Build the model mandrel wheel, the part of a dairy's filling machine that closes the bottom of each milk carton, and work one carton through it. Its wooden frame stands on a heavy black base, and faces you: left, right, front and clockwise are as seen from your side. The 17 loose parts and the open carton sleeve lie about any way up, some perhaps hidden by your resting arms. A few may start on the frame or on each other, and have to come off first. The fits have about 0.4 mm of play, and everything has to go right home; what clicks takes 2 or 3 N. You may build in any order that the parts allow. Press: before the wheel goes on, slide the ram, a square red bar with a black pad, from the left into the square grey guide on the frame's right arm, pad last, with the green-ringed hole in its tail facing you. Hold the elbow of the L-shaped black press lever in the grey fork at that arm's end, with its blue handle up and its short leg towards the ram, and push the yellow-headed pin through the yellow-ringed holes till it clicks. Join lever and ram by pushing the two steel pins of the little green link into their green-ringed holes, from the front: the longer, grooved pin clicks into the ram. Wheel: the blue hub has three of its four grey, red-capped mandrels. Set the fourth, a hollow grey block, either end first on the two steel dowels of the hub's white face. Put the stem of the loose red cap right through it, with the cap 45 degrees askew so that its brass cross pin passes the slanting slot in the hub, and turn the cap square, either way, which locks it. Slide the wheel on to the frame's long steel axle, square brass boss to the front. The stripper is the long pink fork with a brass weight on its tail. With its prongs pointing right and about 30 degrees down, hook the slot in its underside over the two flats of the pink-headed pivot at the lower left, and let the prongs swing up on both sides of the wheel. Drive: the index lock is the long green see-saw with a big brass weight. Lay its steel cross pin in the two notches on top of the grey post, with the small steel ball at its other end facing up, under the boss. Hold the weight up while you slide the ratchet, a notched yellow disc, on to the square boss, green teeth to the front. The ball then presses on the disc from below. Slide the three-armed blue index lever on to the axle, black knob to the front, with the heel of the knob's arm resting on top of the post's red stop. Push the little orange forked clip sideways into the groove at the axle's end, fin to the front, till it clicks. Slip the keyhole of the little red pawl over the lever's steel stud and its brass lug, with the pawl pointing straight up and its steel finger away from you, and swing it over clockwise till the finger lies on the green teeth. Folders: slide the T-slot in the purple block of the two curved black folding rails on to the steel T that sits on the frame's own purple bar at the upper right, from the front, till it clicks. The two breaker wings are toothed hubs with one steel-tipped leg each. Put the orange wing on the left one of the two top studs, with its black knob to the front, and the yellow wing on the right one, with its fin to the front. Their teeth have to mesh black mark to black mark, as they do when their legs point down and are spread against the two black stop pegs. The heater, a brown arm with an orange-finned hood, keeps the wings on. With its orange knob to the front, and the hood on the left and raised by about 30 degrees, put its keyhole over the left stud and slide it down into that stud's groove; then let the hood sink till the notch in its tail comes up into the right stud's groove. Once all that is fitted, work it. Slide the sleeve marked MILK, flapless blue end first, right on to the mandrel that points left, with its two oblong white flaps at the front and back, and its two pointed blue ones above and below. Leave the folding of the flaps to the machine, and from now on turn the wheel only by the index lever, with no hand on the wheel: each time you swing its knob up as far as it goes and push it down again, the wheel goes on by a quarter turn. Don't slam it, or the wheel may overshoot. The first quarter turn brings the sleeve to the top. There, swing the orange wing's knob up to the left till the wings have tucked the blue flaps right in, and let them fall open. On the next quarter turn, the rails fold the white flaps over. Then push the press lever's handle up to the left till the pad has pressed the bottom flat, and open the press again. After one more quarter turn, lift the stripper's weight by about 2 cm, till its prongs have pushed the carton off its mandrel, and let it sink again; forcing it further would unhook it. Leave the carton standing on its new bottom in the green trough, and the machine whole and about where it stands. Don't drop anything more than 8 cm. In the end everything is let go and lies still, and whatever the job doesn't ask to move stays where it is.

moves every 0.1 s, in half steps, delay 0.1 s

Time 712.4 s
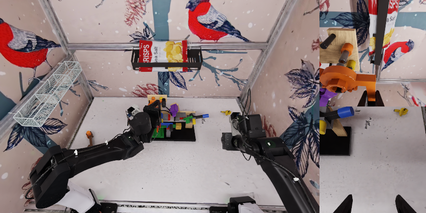C547 R569650343503581559600499495056 L492622378529497596496400498010

L510516507
L510516507
L510516507
L510516507
L510514505
L506506502
